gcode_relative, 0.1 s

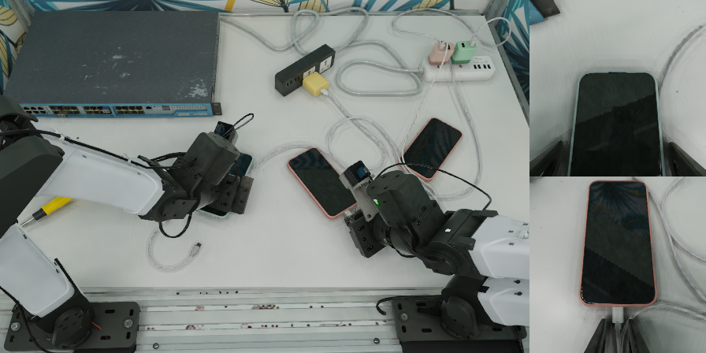R 179 -166 15, 54 33 -78, 53 -85 0, 19. L 265 79 14, 58 -22 -78, -37 -93 -1, 93. Camera -141 2 714, 51 -1 -86, -2 -100 -1

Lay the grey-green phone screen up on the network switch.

T1 G91 G1 X-0.2 Y-0.6 Z0.3
T2 G91 G1 X0.0 Y0.0 Z0.0 A0.0 B0.0 C0.0 S93.2
